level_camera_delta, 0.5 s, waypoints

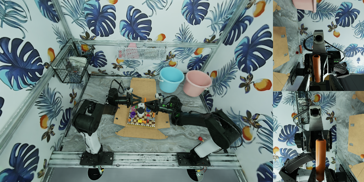R 88 647 430, -96 5 29, 3 100 -6, 14. L 40 645 462, 100 1 6, 1 -100 4, 32. Camera 854, 2 76 64, 100 -3 0

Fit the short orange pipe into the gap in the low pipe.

R498490500504497503494 L506494499501504499499
